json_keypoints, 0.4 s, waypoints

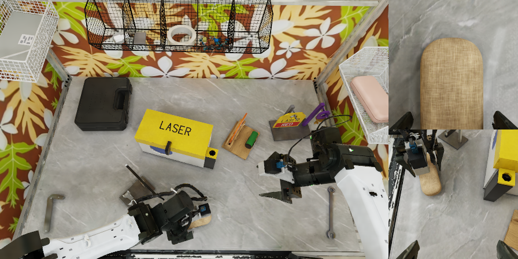R 232 -199 202, 3 74 -67, 100 -4 0, 78. L 147 11 36, 11 -44 -89, -96 -26 1, 79. Camera 66 -2 834, 46 -1 -89, 1 -100 1
{"right": {"points": [228.7, -287.9, 283.0, 183.3, -197.4, 202.1, 281.0, -201.0, 202.3]}, "left": {"points": [133.5, 63.8, 143.3, 98.8, -2.1, 36.9, 194.4, 24.2, 35.7]}}

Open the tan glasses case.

{"right": {"points": [228.6, -287.9, 282.9, 183.6, -197.4, 202.0, 280.4, -201.0, 202.2]}, "left": {"points": [133.4, 63.4, 143.3, 104.3, -1.1, 37.0, 188.9, 22.2, 35.9]}}
